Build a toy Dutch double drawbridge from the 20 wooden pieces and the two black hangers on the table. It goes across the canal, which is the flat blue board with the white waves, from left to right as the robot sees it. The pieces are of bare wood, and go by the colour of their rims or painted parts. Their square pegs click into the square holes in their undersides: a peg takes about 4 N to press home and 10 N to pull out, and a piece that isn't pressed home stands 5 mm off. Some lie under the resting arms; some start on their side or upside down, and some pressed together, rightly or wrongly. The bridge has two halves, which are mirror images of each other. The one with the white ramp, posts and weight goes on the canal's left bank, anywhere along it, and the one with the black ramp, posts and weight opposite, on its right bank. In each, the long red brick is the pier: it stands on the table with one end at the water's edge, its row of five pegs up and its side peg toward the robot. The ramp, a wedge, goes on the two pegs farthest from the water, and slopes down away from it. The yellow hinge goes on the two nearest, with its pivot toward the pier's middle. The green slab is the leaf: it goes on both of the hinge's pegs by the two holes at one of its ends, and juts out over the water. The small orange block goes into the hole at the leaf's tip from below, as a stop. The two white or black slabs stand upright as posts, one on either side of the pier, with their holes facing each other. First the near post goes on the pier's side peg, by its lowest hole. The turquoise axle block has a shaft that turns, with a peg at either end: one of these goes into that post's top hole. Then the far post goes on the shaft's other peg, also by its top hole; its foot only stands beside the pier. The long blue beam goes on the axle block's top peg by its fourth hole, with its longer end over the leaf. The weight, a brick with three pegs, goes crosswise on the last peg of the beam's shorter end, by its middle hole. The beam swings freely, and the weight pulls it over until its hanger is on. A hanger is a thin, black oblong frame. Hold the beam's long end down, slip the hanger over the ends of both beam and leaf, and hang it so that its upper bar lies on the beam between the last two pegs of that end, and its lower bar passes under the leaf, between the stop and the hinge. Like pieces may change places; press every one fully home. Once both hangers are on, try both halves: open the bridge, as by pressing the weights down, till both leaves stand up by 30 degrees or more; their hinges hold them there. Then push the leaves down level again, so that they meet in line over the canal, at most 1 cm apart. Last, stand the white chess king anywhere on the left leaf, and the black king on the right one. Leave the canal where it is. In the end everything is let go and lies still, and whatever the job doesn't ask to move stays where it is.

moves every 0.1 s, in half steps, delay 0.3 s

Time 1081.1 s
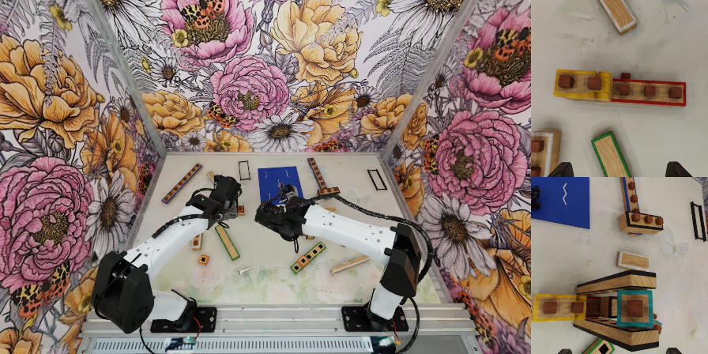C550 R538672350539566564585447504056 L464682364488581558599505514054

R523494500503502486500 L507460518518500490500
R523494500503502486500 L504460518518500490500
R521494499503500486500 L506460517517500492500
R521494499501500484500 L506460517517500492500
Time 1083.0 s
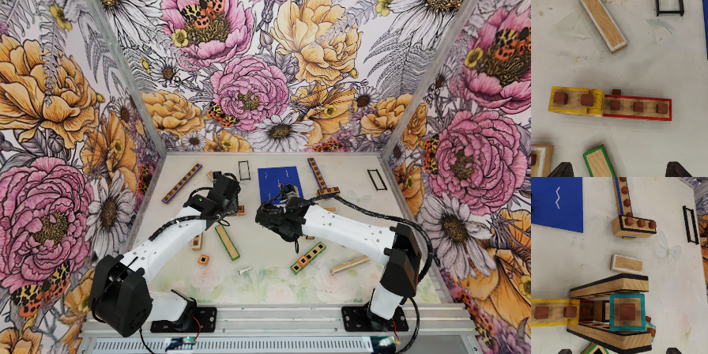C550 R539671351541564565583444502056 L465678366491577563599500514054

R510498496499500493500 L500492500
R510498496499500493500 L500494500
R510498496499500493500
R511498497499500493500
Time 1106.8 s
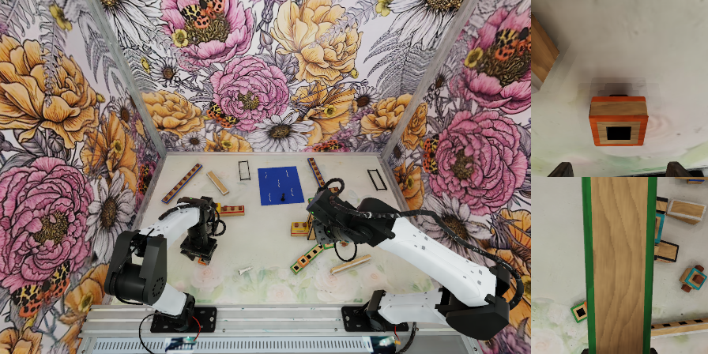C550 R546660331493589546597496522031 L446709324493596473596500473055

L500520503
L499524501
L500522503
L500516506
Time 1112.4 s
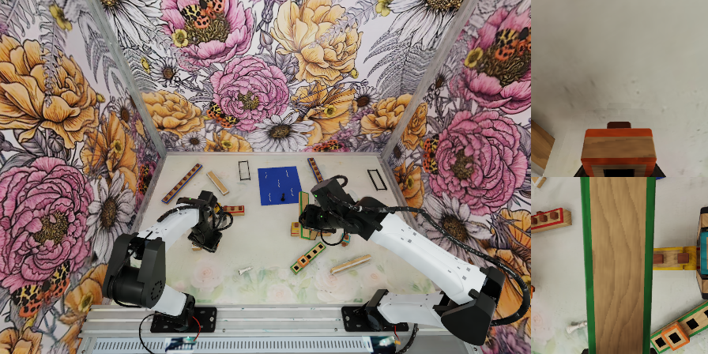C550 R532666343455579541586551496031 L457708339511599498586490450030

R449376539504478612490 L610402636591572463490
R473368518511466605490 L610388628595572468490
R489362497517456596490 L610374619599572469490
R504372467522448582490 L607362608602570472490
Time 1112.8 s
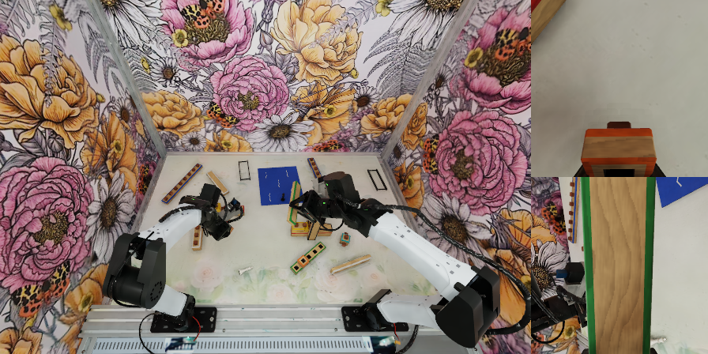C550 R525661354425553540552584486031 L469704355531592522564497423030

R516384448530442569490 L606352598605570475490
R497406438530448550490 L602342582608568478490
R478424438528456534490 L600334570609566479490
R473440450523468520490 L596328557613564481490
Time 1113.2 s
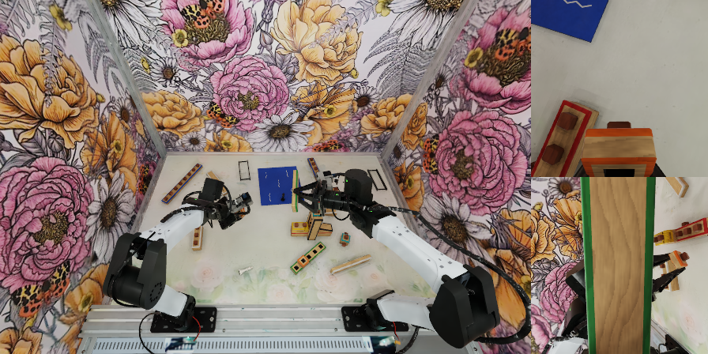C550 R528651357407518531515598491031 L481694367551576541538522410030

R480460463517476511490 L593322543615562482490
R490476476513484507490 L586318527616560483490
R494482483510488504490 L581318513617556485490
R494486486508490503490 L575320499619554486490
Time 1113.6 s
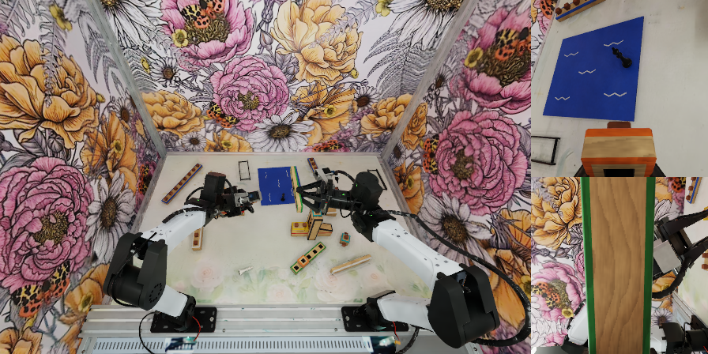C550 R526644351402503519503600500031 L492680375568553551516557419030

R494490486506490503490 L571320486620550488490
R494490489506492503490 L562332475616544489490
R494490489506492503490 L555342468608540489490
R494490489507492501490 L550366470589532490490
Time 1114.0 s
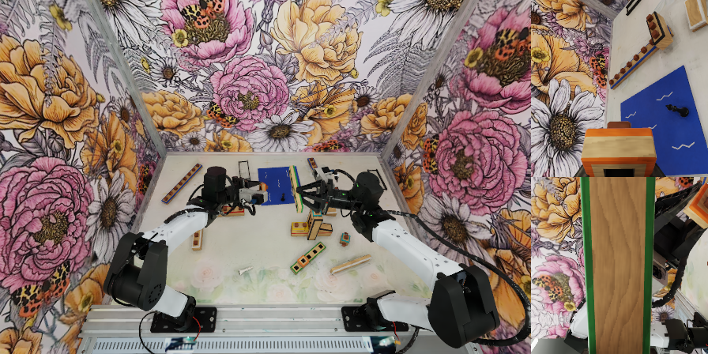C550 R526643351402502518502600501031 L502663376583527550501587451030

R494492489507492501490 L547388473572524490490
R494492489507492501490 L535410482554516492490
R494492489507492501490 L524426490540510492490
R494492489507492501490 L513434496530506490490
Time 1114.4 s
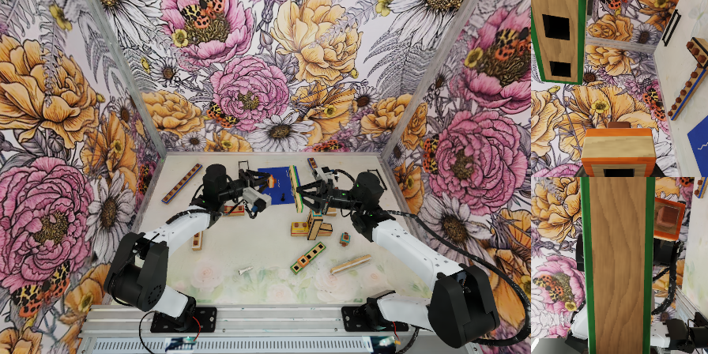C550 R526642351402502518502600501031 L508651373590508542497599486030

R494492489507492501490 L511438497524506490490
R494492489507492501490 L511442497523506492490
R497492492507494501490 L510444496520504492490
R499494496504496501490 L510444496520504492490
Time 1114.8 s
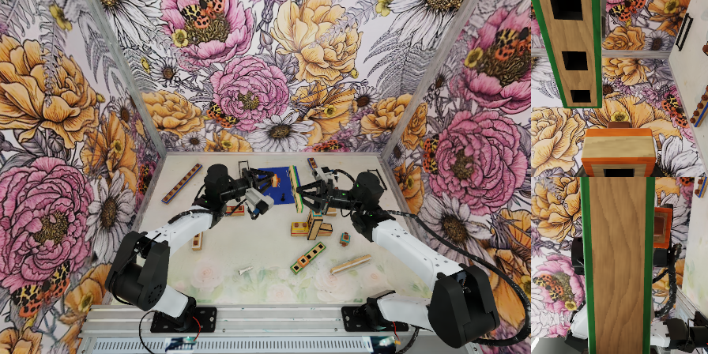C550 R526642350401502517502600502031 L510649372591505540497600494030

R499496499 L510444496520504492490
L508444497520504492490
L508444497520504492490
L508444497520504492490
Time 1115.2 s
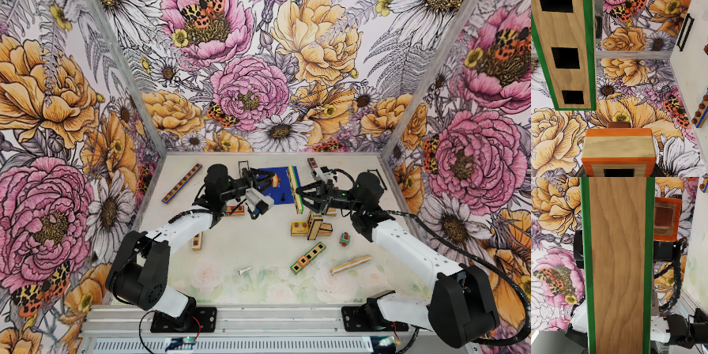C550 R525641349401501514501600504031 L510649372592505540497600494030

L508444497520504492490
L508444497520504492490
L508450497517504492490
L507466496511502494490
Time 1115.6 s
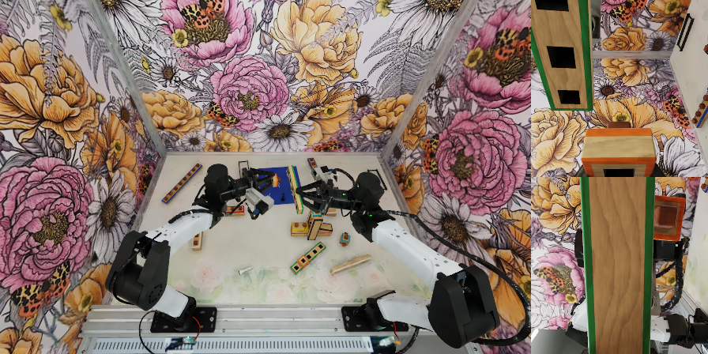C550 R525641349401500514501600504031 L510648372592504540498600495030

L504484496506502497490
L503494497
L501494499
L501494499
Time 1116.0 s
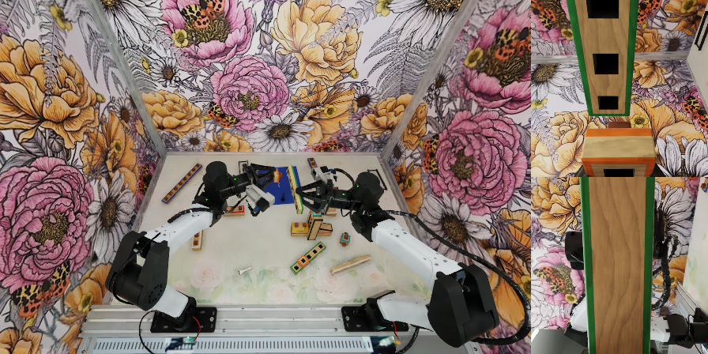C550 R525642349401500514501600504031 L511642372592499539501600502030

L501496499
L500496500
L500496500
L501496499
L500496500
L500496500
L507494501
L513492504501498499490
L517490506
L513494507
L510496510499492499490
L510494513499490499490
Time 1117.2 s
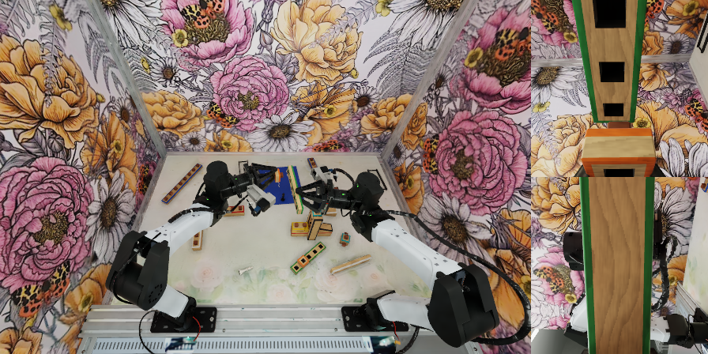C550 R525642349401500514501600504031 L513641371593498537501600504030

L510494513499490499490
L504496513499492499490
L499500513499492499490
L499502513497494500490
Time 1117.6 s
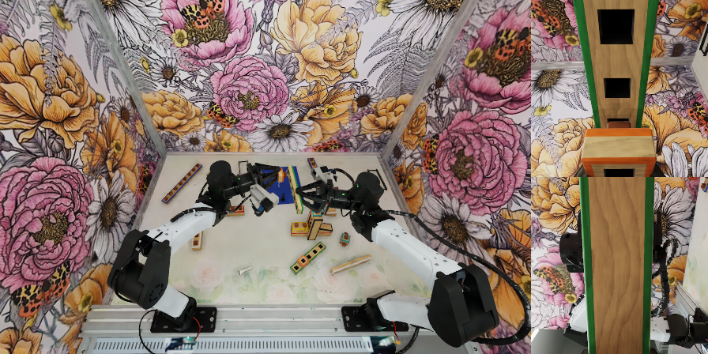C550 R525642349401500514501600504031 L515640371593497537502600504030

L497502511497494500490
L499500510499494499490
L499500510499494499490
L497500508499494499490
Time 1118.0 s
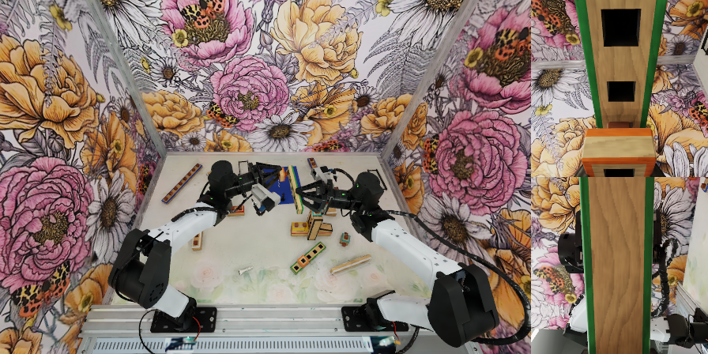C550 R525642349401500514501600504031 L516640371593497538502600504030

L497500508497494500490
L497500508497494500490
L497500508497494500490
L497500508497494500490
L497500508497494500490
L499500507
L499502504
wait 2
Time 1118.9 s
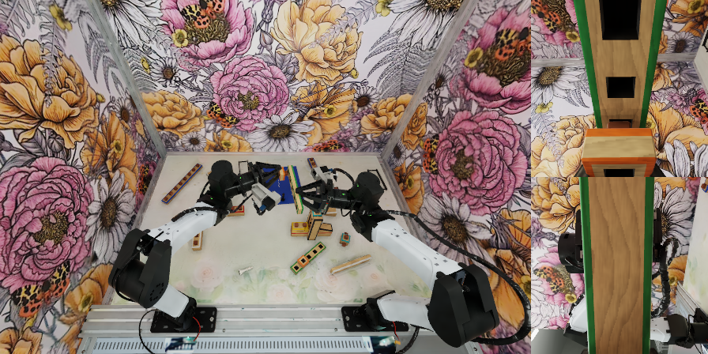C550 R525641349401500514501600504031 L515640372592497539502600505030

hold
hold
L500504500
hold
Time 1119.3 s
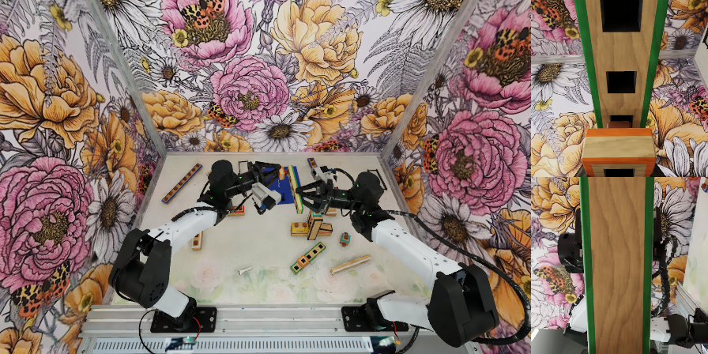C550 R525641349401500514501600504031 L515640373591497540501600504030

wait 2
L503502500
L506502500500498500490
L506502500
L507502501
L506502503500496500490
L506502503
L506502503
L506502500
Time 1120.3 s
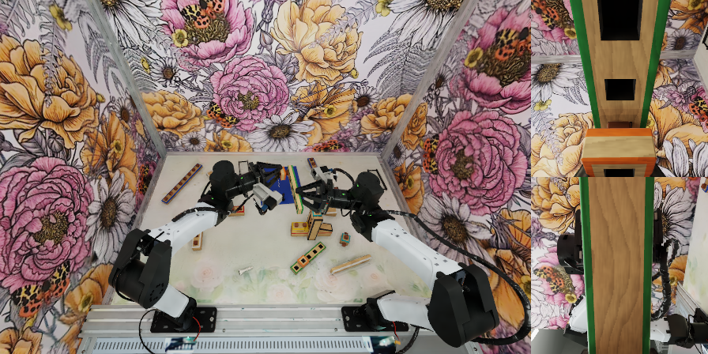C550 R525641349401500514501600504031 L516640372591497541501600504030

hold
hold
hold
hold
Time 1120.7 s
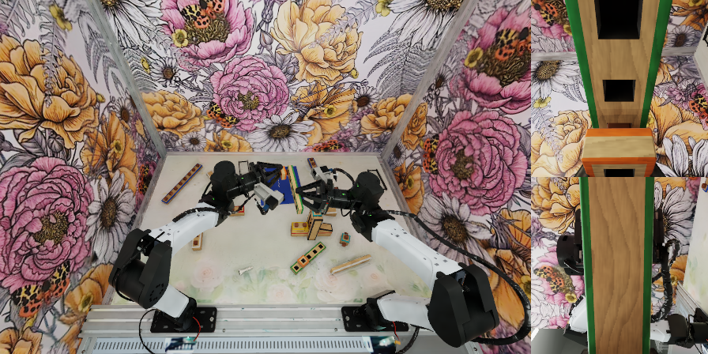C550 R525641349401500514501600504031 L517640373591497542501600504030

L506502500
L510500501500504500490
R494500489500494500490 L517500497500506500490
R490502479500488500490 L523502494500510500490
R486502466499480499490 L524502487500510500490
R483504455499474499490 L527502482500512500490
R479504448499470499490 L527504476500508500490
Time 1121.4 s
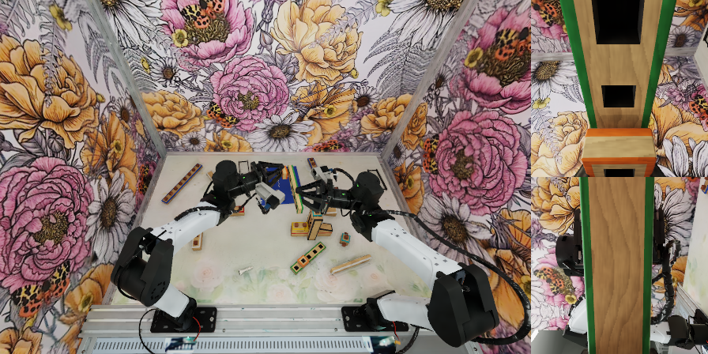C550 R525641350401500515501600504031 L518640374591497542501600504030

R479504442499466499490 L527504473497504500490
R479504442499466499490 L527504473499510496490
R479504442499466499490 L527506473500516492490
R478504441499466499490 L526506475499522496490
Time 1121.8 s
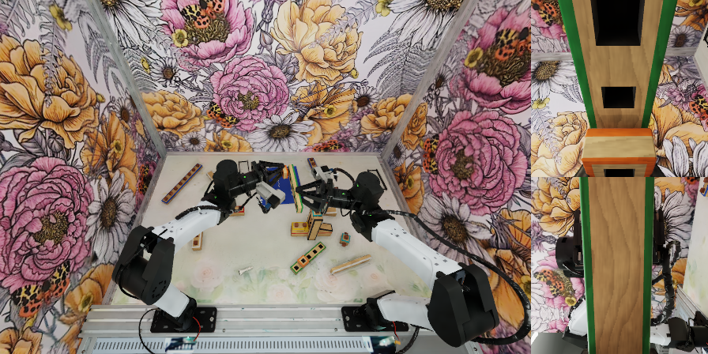C550 R525641350401500516501600504031 L518640374590497543501600504030

R478506441499466499490 L526506475499528501490
R478506441499466499490 L526506472497520508490
R478506441499466499490 L524504470496512513490
R478506441499466499490 L521506470497510506490
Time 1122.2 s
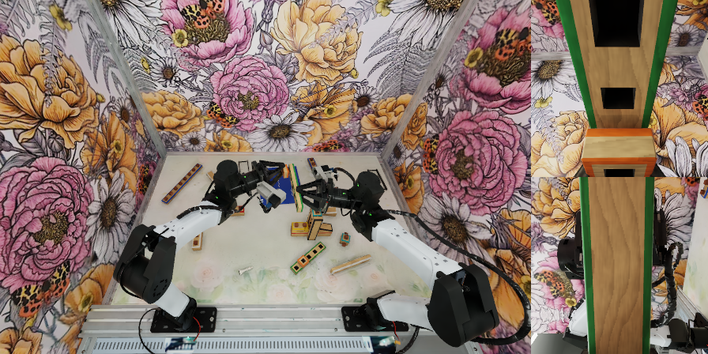C550 R526641351401500516501600504031 L519640374591496541503600504030

R478504441499466499490 L521506470499510499490
R482502450500472500490 L516504476500508497490
R485502459500476500490 L513502479500506497490
R487502465500480500490 L509502480500504497490
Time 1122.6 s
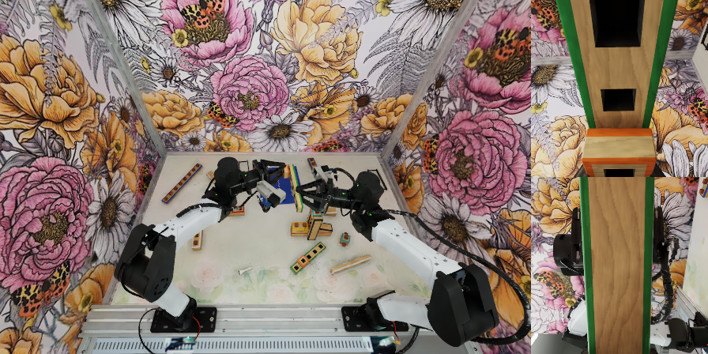C550 R525641351401501516501600504031 L519640375592499540500600504030

R487502467500482500490 L507502482
R490502473500486500490 L504502484500502497490
R493500479500488500490 L501502487
R496500484500492500490 L499500490500500497490
R497500489500494500490 L496500490
R497500489 L496500490500498497490
R497500489 L496500490
R497500489 L496500490
R497500489 L496500490
R497500489 L496500490
R497500492 L496500490
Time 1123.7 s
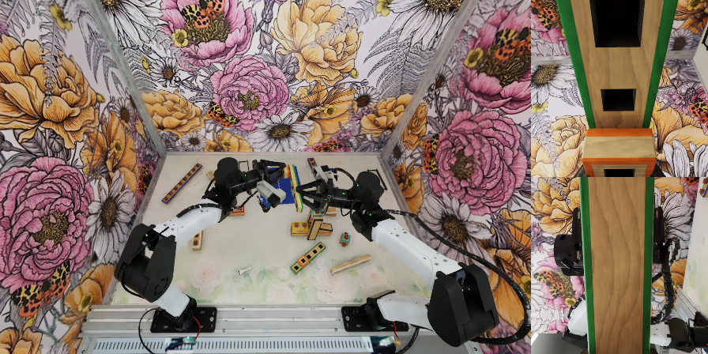C550 R525641350401500516501600504031 L519640374592498540501600504030

R497500492 L497500492
R497500492 L500500492
R499500493 L501500493
R499500493 L503500494
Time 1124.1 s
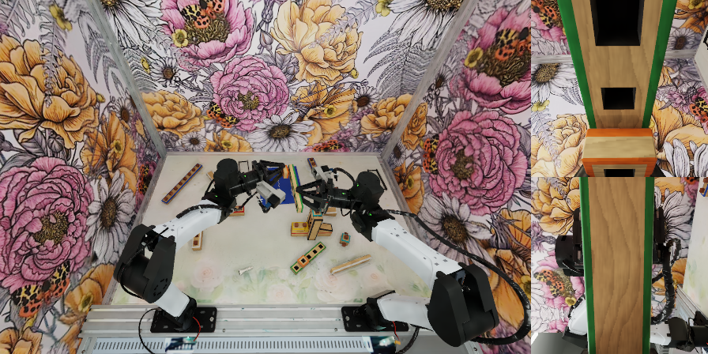C550 R525641350401501515501600504031 L518640374591497541501600504030

R499500493 L501500496
R499500493 L501500496
R497500494 L503500494
R499500493 L503500494
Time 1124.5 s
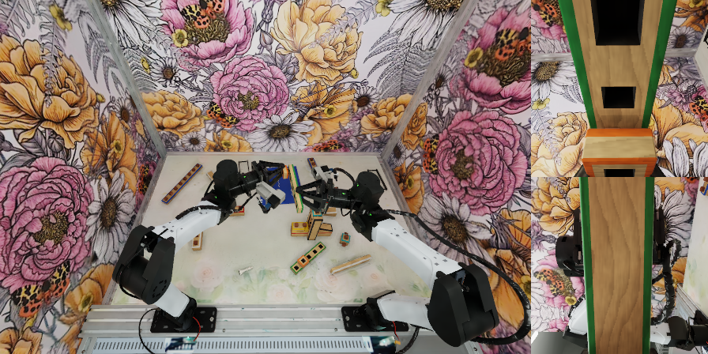C550 R525641350401501515501600504031 L518640374591497542502600504030

R497500494 L503500494
R497500494 L503500494
R497500494 L503500494
R497500494 L501500496
R497500494
R499500496
R499500496
R499500496
R499500496
R499500496
R499500496
hold
R499500499 L503500500
L504500501499502501490
R493502487500494500490 L511500497499506501490
R487502476499486499490 L520502492499510501490
R483504463499480499490 L525502486499512501490
R480504455499474499490 L530504485499514501490
R479504450497472500490 L531502480497510500490
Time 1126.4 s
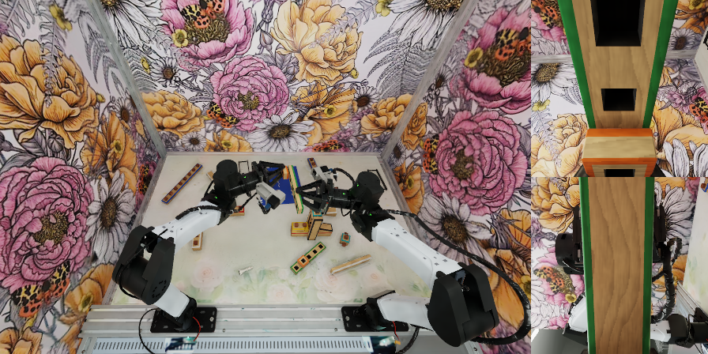C550 R525641349401501513501600504031 L519640373592497540502600504030

R476504445497468500490 L533504479497506500490
R478506446497468500490 L533504479497510497490
R478504446497470500490 L531506480499516493490
R479504448499470499490 L531504483499520496490
R478504449499472499490 L531502483499524501490
R478506452497474500490 L530504485497518508490
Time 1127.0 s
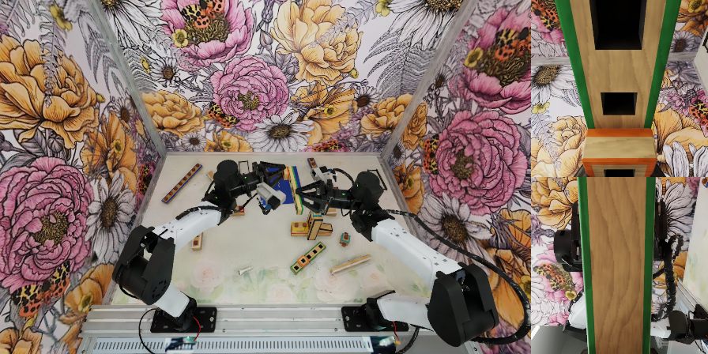C550 R525641348401501511501600504031 L519640373592497540502600504030

R479504456497474500490 L531500486496510513490
R479504456497476500490 L530502487497506506490
R479504456499476499490 L528504489499506499490
R485506470499484499490 L521504496500502497490
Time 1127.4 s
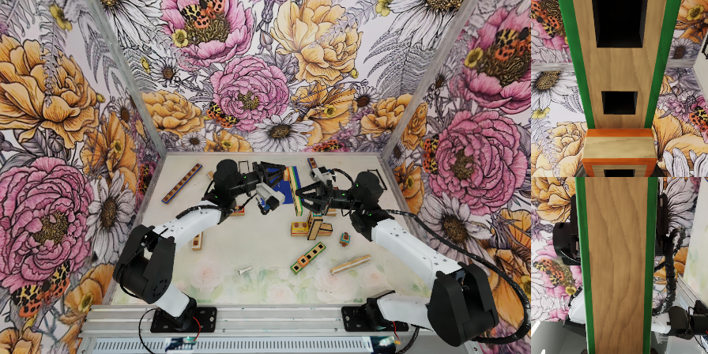C550 R525641347400500510501600504031 L519640372593498536501600503030

R489506480499490499490 L516504499
R492506489499494499490 L511504503499498499490
R492504491499496499490 L510504504
R494504497499500499490 L508504506
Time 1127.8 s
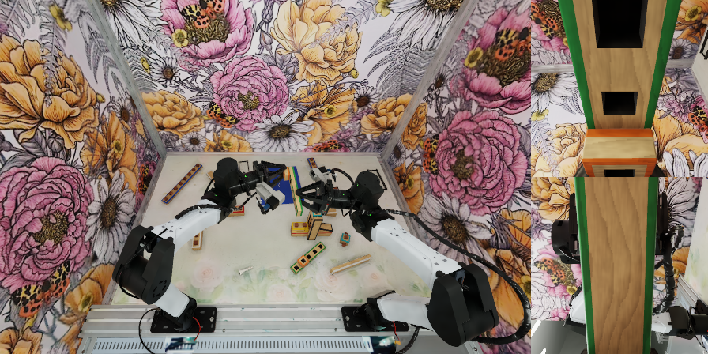C550 R525641347400500509500600504031 L519640372593498536501600503030

R497504503499502499490 L506504509499496499490
R499504507499506499490 L503504511499494499490
R501502513500508500490 L500502514499494499490
R504502518500512500490 L497502514500492497490
R504502518500512500490 L497502514500492497490
R504502518500512500490 L497502514499492499490
R504502518500512500490 L497502514499492499490
R504502518500512500490 L497502514499492499490
R503502517500512500490 L497504514499492499490
R504502516500510500490 L497502514499494499490
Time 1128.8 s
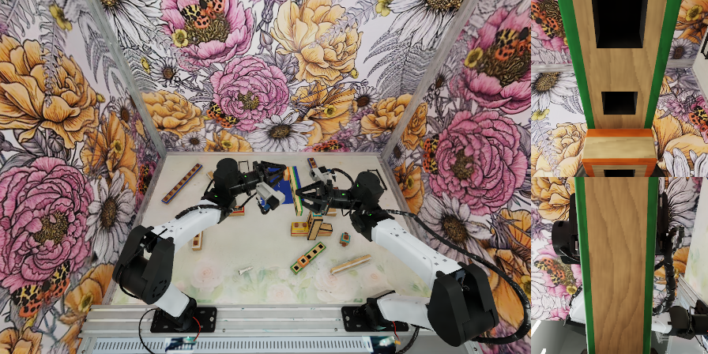C550 R525641347400500509500600504031 L519640372593498536501600503030

R504502513500508500490 L499502513499494499490
R504502513500508500490 L499502513
R504502513500508500490 L499502513
R504502513500508500490 L499502513
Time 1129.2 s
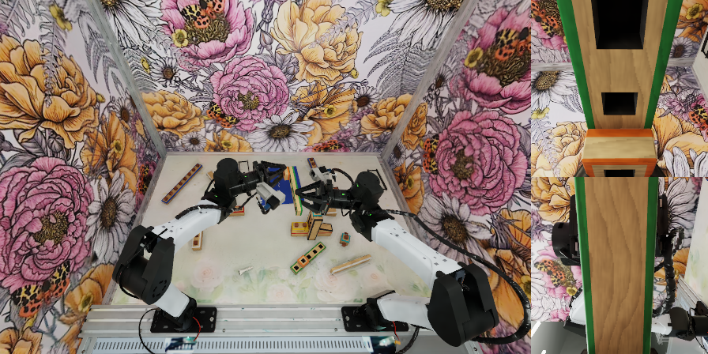C550 R525641348400500510500600504031 L519640372593498537501600503030

R504502513500508500490 L499502513
R504502513500508500490 L499502513
R504502513500508500490 L499502513
R503502511500508500490 L497502511
R503502511500508500490 L499502510
R503502511500508500490 L499502510
R503502511500506500490 L499502510
R504502510500506500490 L499502510
R504502510500506500490 L499502510
R504502510500506500490 L497502508
R503502508500506500490 L497502508
R503502508 L499502507
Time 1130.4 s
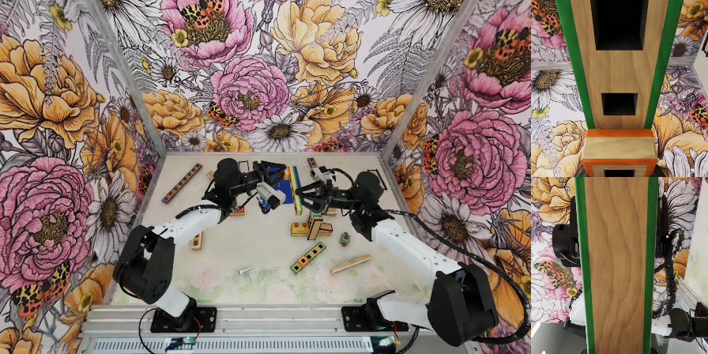C550 R525641348401500511500600504031 L520640372593498538501600504030

R503502508 L499502507
R503502508 L497502506
R503502508 L497502506
R503502508 L497502506
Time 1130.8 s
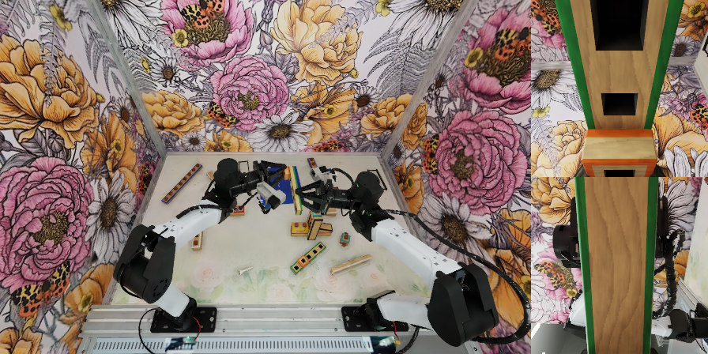C550 R525641348401500511500600504031 L520640373593497538502600503030

R503502508 L497502506499496501525
R503502508 L497502506500496500525
R503502506 L497502506500498500522
R500504494
R499506490499494499490 L499504496
R499506487499492499490 L500502494503506503500
R499506487497492497490 L483502486503506503500
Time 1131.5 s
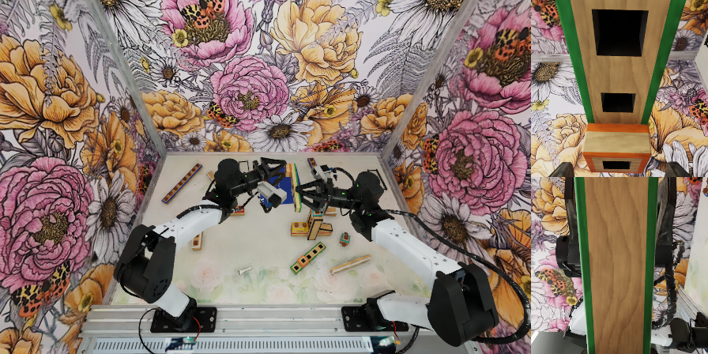C550 R525641350401499516500600505031 L519640374591497541502600502054

R499506487497492497490 L469502480503506503500
R499506487496492499490 L463502474503508503500
R499506487496492499490 L462490470507508501500
R497506486496492499490 L468478465508510500500
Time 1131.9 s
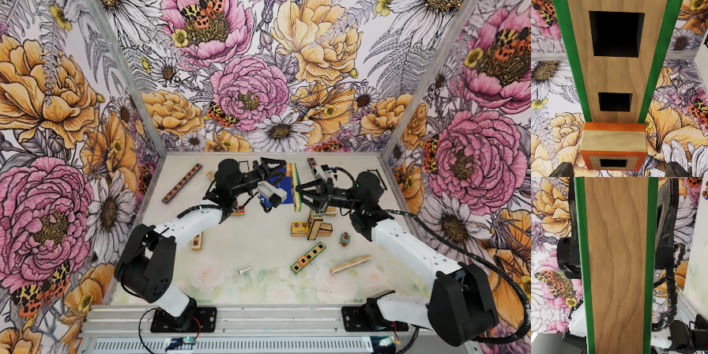C550 R525641351401499517500600506031 L519641374591498542502600500054

R497506486496492499490 L473478462508512500500
R499506487496492499490 L476482465508512500500
R500506486496492499490 L477484466508512500500
R500506486496492499490 L477486466507512501500
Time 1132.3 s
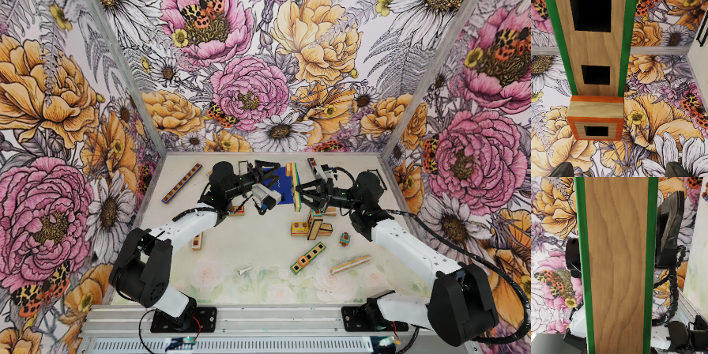C550 R525641351401499517501600506031 L514642373590498543502600500054

R499506484496490499490 L477486466507512501500
R499506484496490499490 L482484467508512500500
R499506484496490499490 L489488472507512501500
R499506484496490499490 L492488475507512501500
